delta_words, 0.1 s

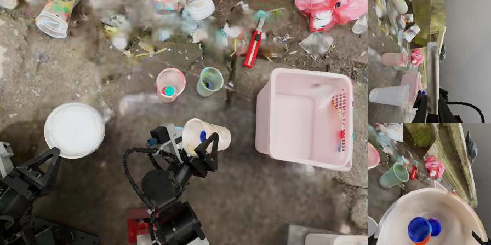R 145 613 60, 55 21 81, 51 -85 -13, 84. L -178 602 19, 56 1 83, -3 -100 3, 13. Camera 856, 16 98 15, 99 -17 0

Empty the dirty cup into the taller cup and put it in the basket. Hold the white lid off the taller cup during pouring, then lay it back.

R up 1 near 1 tipnear 2 tipright 2 close 2 L right 1 up 8 near 3 tipaway 1 cw 1 tipleft 1 close 1
